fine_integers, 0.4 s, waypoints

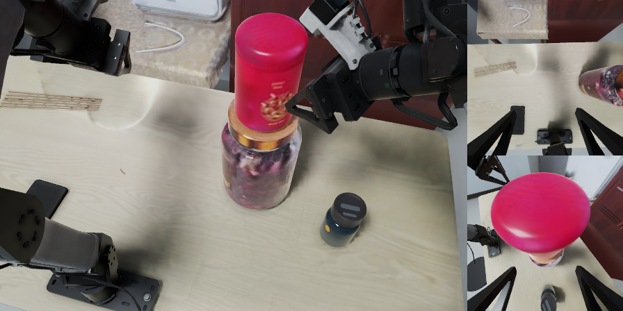R 268 -43 337, 33 68 -65, 90 -44 -2, 92. L 269 296 310, 48 0 -88, 0 -100 0, 92. Camera -125 -28 700, 56 14 -82, 25 -97 0
26834,-4347,33676,-21331,-13119,-9671,9200,26904,29642,31039,-30436,53,-7761,9200

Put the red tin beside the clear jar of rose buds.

27229,-2860,35020,-20747,-13195,-10259,9200,26904,29642,31040,-30436,53,-7762,9200
